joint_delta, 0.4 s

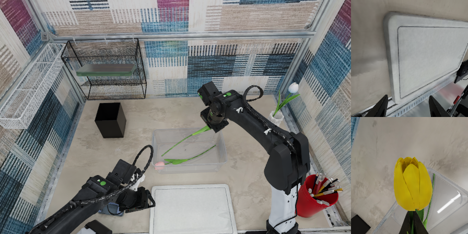R joints 28 111 105 -63 11 83, 414 -116 171, 38 0 -92, -77 -55 -32, 3. L joints -30 53 30 -49 27 -34, 116 147 78, -2 -53 -85, 1 -85 53, 53. Camera -117 30 872, 63 0 -77, -2 -100 -2

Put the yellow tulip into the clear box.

R504520511474492513497 L500500500500500500501
